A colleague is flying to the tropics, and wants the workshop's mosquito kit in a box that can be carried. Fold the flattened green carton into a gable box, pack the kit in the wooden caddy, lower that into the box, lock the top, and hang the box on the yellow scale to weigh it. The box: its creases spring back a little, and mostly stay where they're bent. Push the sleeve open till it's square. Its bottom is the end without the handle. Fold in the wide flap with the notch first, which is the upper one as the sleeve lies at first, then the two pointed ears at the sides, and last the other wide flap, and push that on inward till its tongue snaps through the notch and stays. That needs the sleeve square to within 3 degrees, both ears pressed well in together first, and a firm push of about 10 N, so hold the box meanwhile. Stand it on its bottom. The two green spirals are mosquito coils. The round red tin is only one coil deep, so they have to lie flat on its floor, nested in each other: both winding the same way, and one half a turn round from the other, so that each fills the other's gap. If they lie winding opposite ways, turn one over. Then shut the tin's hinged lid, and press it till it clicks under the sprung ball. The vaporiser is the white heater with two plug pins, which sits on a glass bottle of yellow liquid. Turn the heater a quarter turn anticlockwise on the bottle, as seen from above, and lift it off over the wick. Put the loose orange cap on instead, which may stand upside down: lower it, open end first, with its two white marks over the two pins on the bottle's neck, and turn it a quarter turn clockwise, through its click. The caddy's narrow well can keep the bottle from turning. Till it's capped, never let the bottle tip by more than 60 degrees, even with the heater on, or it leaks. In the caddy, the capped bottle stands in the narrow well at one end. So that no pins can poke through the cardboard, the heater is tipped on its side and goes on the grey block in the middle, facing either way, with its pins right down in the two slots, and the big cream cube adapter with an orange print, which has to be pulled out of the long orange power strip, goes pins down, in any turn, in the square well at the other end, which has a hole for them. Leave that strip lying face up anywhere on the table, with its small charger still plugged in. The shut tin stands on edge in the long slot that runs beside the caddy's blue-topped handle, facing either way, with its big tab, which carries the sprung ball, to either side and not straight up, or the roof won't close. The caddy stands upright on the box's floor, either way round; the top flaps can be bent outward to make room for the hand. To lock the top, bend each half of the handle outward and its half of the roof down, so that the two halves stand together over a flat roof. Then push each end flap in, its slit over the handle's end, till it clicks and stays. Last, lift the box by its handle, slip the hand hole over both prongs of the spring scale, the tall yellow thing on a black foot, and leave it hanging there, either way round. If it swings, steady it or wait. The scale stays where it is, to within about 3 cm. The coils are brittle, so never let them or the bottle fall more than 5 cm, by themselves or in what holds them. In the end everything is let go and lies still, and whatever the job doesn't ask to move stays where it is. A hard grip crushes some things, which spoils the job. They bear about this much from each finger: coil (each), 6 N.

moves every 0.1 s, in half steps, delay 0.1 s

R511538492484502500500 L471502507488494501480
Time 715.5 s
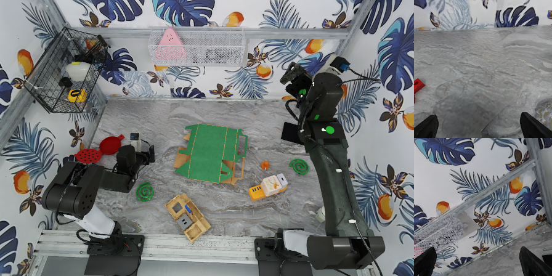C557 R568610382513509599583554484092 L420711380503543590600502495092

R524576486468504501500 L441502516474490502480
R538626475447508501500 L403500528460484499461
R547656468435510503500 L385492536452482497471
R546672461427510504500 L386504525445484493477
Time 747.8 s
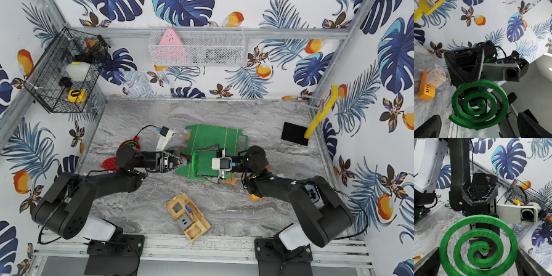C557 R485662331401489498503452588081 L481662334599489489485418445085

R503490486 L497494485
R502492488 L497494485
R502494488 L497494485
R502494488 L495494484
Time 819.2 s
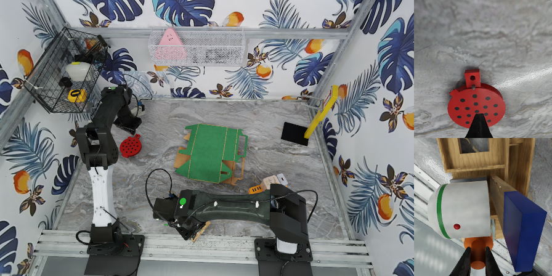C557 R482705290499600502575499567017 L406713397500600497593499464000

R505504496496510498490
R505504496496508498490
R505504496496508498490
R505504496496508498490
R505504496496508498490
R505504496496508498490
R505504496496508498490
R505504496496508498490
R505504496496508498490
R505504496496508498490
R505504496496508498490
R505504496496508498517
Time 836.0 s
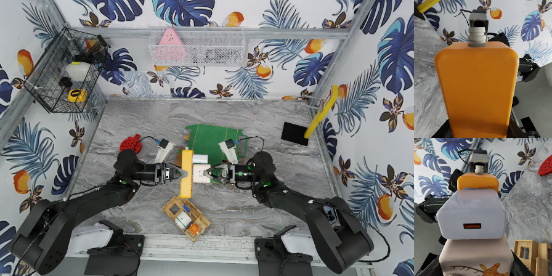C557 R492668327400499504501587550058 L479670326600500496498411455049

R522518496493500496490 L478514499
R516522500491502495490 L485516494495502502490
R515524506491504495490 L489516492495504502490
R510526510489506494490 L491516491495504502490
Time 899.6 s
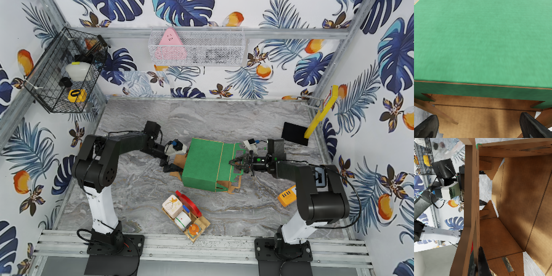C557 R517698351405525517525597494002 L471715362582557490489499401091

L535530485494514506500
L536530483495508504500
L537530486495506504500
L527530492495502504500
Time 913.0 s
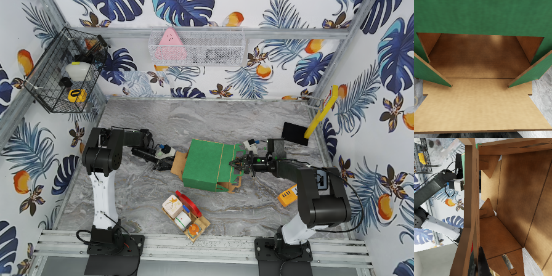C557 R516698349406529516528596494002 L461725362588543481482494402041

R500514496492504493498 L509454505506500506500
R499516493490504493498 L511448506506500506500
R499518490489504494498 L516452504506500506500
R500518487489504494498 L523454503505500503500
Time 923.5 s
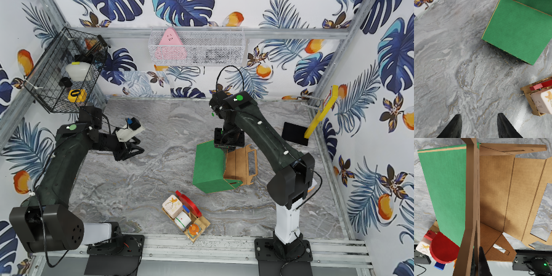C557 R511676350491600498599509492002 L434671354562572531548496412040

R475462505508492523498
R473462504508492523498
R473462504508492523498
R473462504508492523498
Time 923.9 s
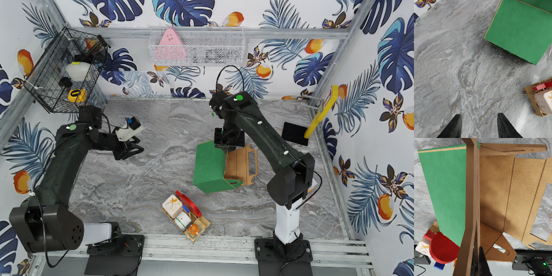C557 R511676350491600498599508492002 L434671355562572532549497413040

R475464505508492523498
R478470504507492520498
R481476501506494514498
R486480504507496513498
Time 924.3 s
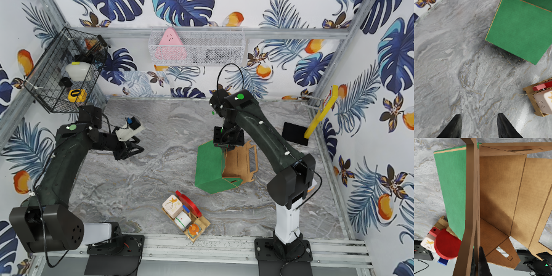C557 R510674350487599498599513494002 L434671355562572532549497413040

R490482506507498508498
R493488508506500506498
R494496511505500503498
R497502510
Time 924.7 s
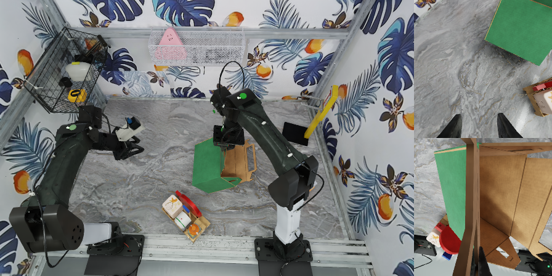C557 R509671350483599499598517496002 L434671355562572532549497413040

R497504510
R497504510
R498504508
R499504506
R499504506
R500504504
R501504503
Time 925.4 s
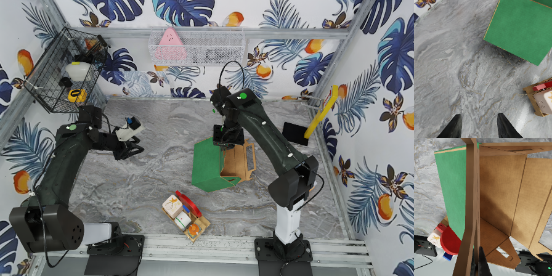C557 R508671350482598500598518496002 L434671355562572532549497413040

R502504501
R502504501
R503504499
hold
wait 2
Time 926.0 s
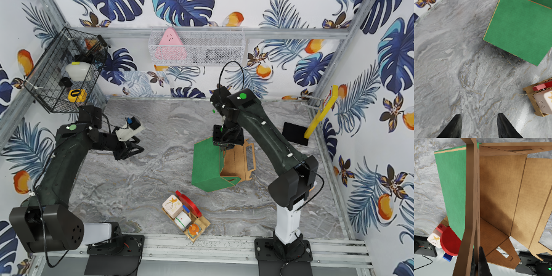C557 R508671350482598500598518496002 L434671355562572532549497413040

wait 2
R523500499502498501498
R548500499502496501498
R573498496
R579490497504494502498
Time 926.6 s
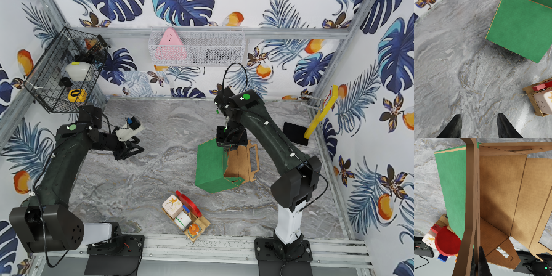C557 R513673350484599499599516495002 L434671355562572532548497413040

R576490493505492503498
R572492493504492502498
R562500495503494504498
R551504498503496504498
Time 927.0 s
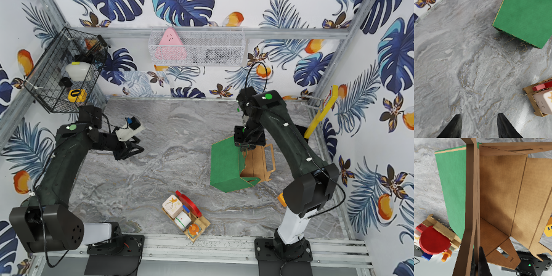C557 R528672350484599501599516495002 L434671355562572532548497413040

R524514497
R501518498
R490512497500496504498
R488504498500500504498
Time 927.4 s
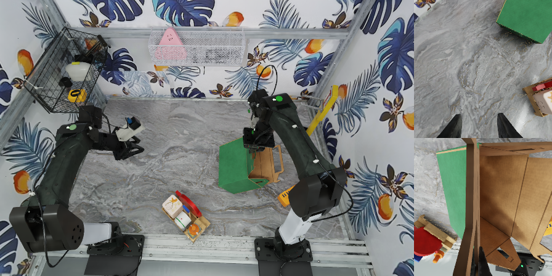C557 R534674349484599500599516494002 L434671355562572532548497413040

R469502499
R450502500
R431502501
R423502504
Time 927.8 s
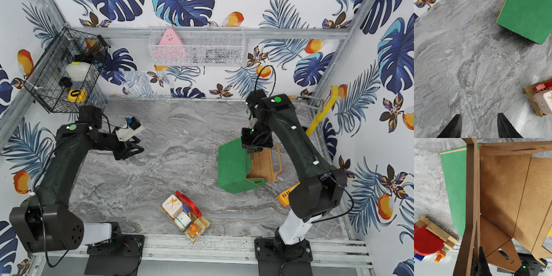C557 R531673349483599502598517495002 L434671355562572532548497413040

R425508509496504500498
R428510511496506500498
R431514510496506500498
R432516509497506501498
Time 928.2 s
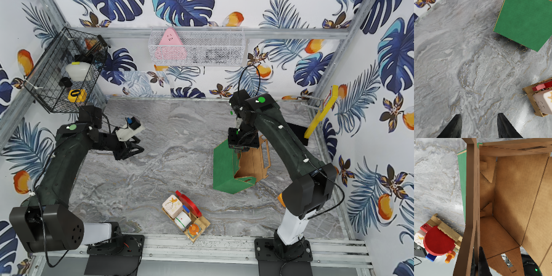C557 R519673349482598501598518497002 L434671355562572532548497413040

R432520509498506499498
R432522509
R433526511
R436528513
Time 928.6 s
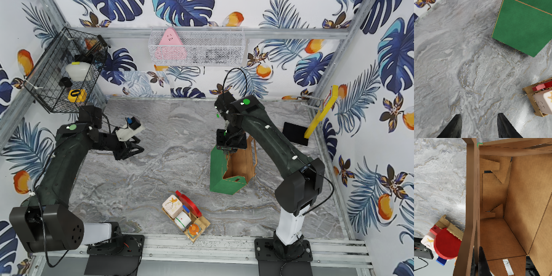C557 R510676349482598501598518497002 L434671355562572532548497413040

R441528512
R444528511
R450526509501502498498
R454524509
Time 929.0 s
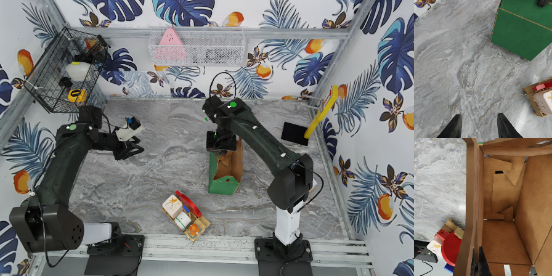C557 R502679349482598500598518496002 L434671355562572532548497413040

R466516509
R477510508
R485506508
R487506507
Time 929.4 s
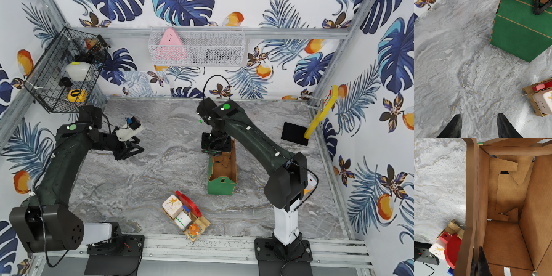C557 R498681349482598500598518496002 L434671355562572532548497413040

R487506507
R487506507
R487506507
R493506505
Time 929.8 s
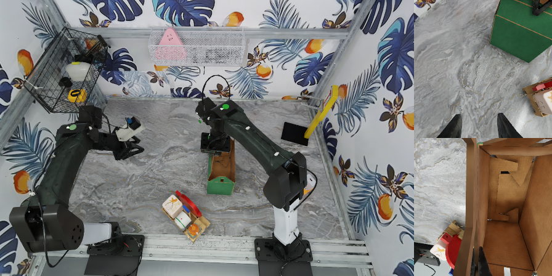C557 R497681350482598500598518495002 L434671355562572532548497413040

R497504505
hold
hold
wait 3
R502500501500498500538
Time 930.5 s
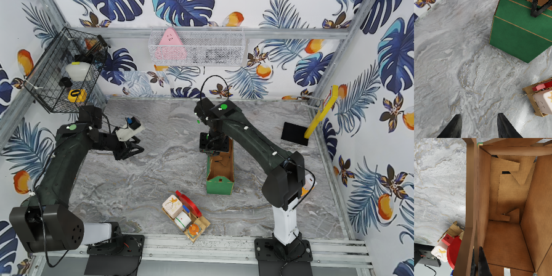C557 R497682350482598500598518495002 L434671355562572532548497413040

R502500501500498500538
R501500498498500499525
R502498496
R505476491514504499500
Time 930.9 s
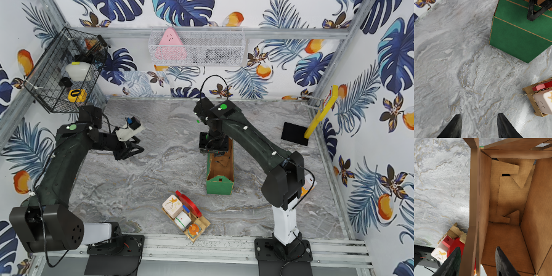C557 R496682351482598502598518495039 L434671355562572532548497413040

R510454485531508496500
R513430475552510496500
R513406471567514498500
R516396475580518500500
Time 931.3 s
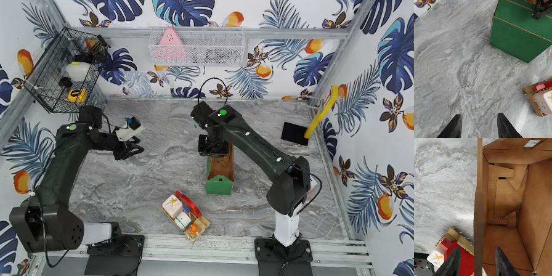C557 R497678348486598515599515497039 L434671355562572532548497413040

R518402483583522502500
R557436474564520491500
R594462464545518483500
R621484452528516477500
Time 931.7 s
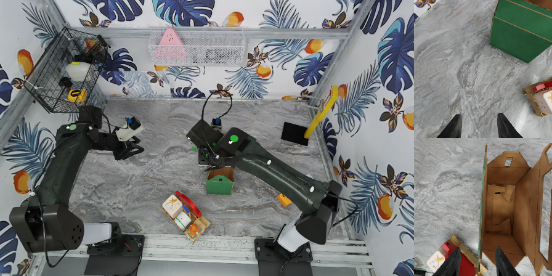C557 R500666340489587548599513500039 L434671355562572532548497413040

R632494441520512472500
R598516453512508477500
R566538470507506483500
R536536488504504488500
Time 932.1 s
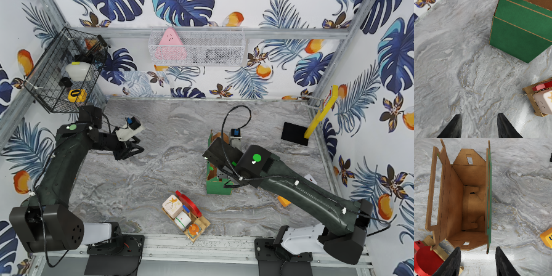C557 R516665332500583556600502497039 L434671355562572532548497413040

R518520496503504495500
R506498501506502501500
R505494503508502502500
R506496501506502501500
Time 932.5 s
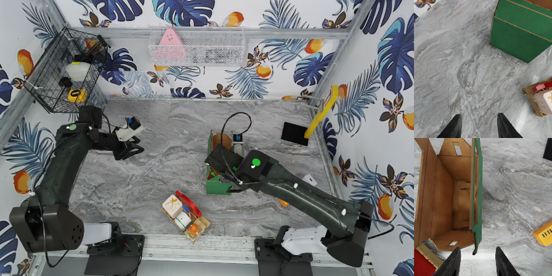C557 R518669331504583555600498496039 L434671355562572532548497413040

R507496499505502503500
R507498499
R505498498
hold
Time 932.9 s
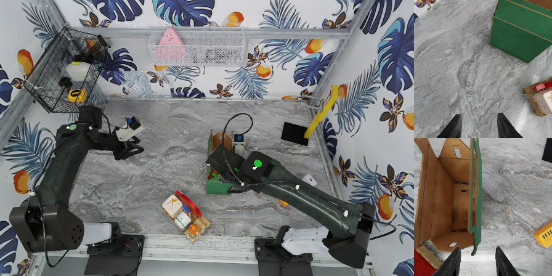C557 R519669331504582557600499495039 L434671355562572532548497413040

hold
hold
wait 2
R493512508499500490500
R486522517499500481500
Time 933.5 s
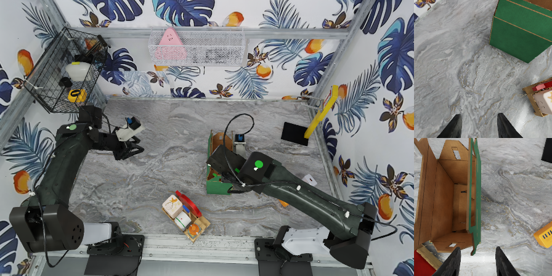C557 R519669331504582557600499495039 L434671355562572532548497413040

R488536527499502481500
R493542535500502487500
R501538537
R506544540
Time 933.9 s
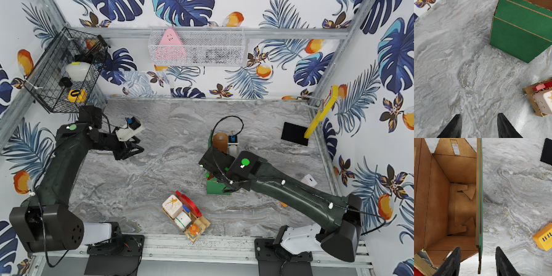C557 R517675334510582556600492494039 L434671355562572532548497413040

R505544541
R500540538
R496528529
R492516519
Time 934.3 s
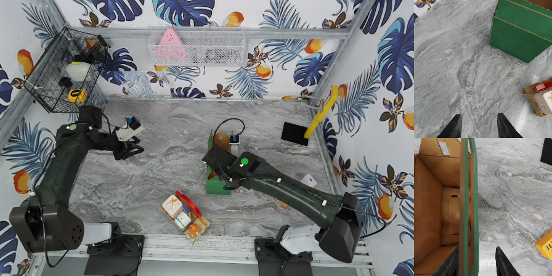C557 R519681338512581557599491492039 L434671355562572532548497413040

R493508510497494501460
R494508506496496498460
R498508504495496497482
R499510502494498499500
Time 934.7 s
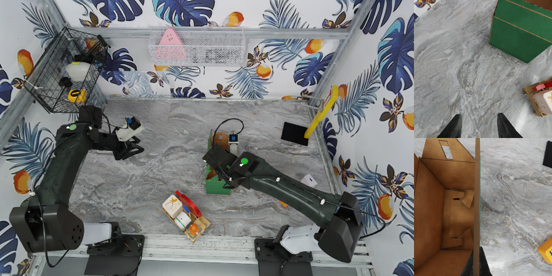C557 R519681340511580559599491494002 L434671355562572532548497413040

R497510501494498499500 L525496488484490512500
R497510501494498499500 L550494479468478521500
R501510498496498516498 L579488467454460539500
R508512498496498532498 L584486466447442551500
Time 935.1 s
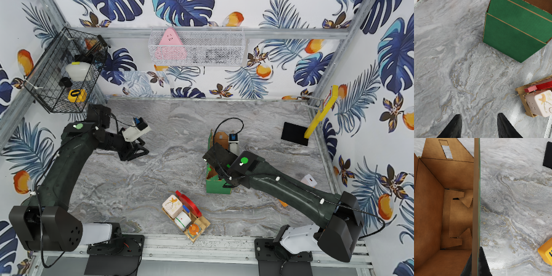C557 R519681341510580559599492494002 L441671352558577525549491413040

R513514493498498546498 L583492460458422561500
R512516491497496553498 L577500458469406570500
R505518491497494555498 L576500452498394567500
R500518491498494558498 L577490455526390562500
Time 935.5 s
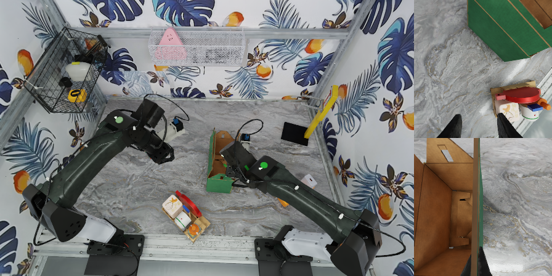C557 R523681341493580560599514493002 L464670342530594515568490427040

R499520490498492558498 L572484459557392542500
R499520490497492555498 L571474470582398526500
R500522491498492554498 L566468479598412499500
R499522488498492554498 L571458486608426476500
